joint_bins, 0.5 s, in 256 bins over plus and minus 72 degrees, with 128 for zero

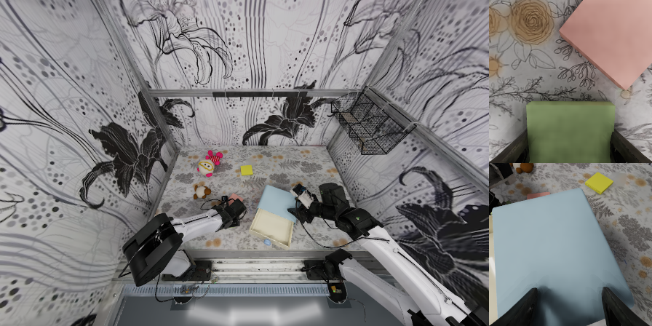R joints 22 49 42 -40 -19 -18, 217 -159 180, 48 54 -69, 75 -66 0, 66. L joints -47 87 38 -31 -13 -53, 210 149 14, 32 5 -94, 13 -99 0, 75. Camera -55 59 799, 64 0 -77, -1 -100 0

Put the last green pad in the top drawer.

128 128 128 128 128 128 187 119 118 158 88 127 126 175
